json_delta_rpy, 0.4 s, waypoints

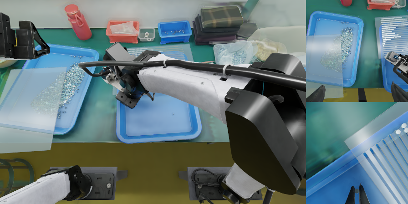R 288 89 54, 18 27 -94, 87 -50 2, 5. L 276 276 311, 49 0 -87, 1 -100 1, 92. Camera 50 1 552, 40 0 -91, 0 -100 0

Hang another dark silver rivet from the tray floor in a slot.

{"right": {"position": {"x": 25.0, "y": -10.0, "z": 35.0}, "rotation": {"roll": 13.4, "pitch": -7.8, "yaw": 14.5}, "grip": 0.01}, "left": {"position": {"x": 0.1, "y": -0.1, "z": 0.2}, "rotation": {"roll": 0.0, "pitch": -0.1, "yaw": 0.0}}}
